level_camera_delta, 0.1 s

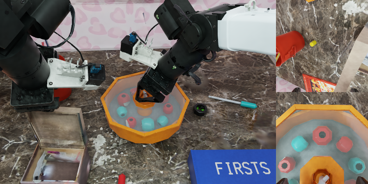R 22 403 429, -49 84 23, 41 0 91, 77. L -175 328 331, -6 91 42, 12 42 -90, 55. Camera 543, 0 70 71, 100 0 0

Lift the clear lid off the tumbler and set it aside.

R502519498498500499501 L500500500500500500501
